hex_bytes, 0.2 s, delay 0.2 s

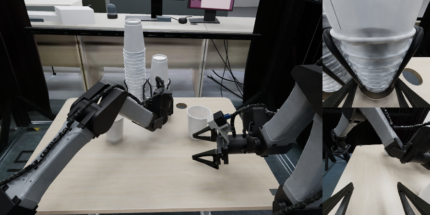R 115 460 499, -97 20 13, 14 -1 99, 93. L -1 507 835, -3 22 98, 100 1 2, 74. Camera 553, 1 54 84, 100 -2 0

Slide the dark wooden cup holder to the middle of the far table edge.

8008008008008008000008007F97FE80080080043A
